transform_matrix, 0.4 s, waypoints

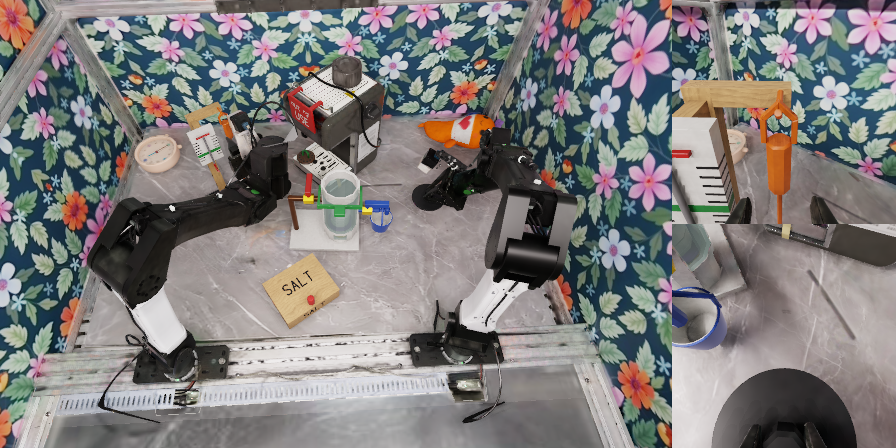R 351 -291 126, 33 58 -75, 88 -47 2, 20. L 437 165 259, 84 54 -5, 54 -84 -1, 32. Camera -188 -35 875, 53 -2 -85, -5 -100 -1
right matrix: 0.341 0.880 0.329 0.351 0.664 -0.474 0.578 -0.291 0.665 0.021 -0.747 0.126; gripper: 0.020
left matrix: 0.050 0.542 0.839 0.437 0.021 -0.840 0.542 0.165 0.999 -0.010 -0.054 0.259; gripper: 0.032

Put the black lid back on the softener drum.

right matrix: 0.328 0.890 0.317 0.341 0.664 -0.456 0.592 -0.270 0.672 0.016 -0.741 0.195; gripper: 0.006
left matrix: 0.176 0.496 0.850 0.407 0.123 -0.868 0.481 0.154 0.977 0.020 -0.214 0.265; gripper: 0.034
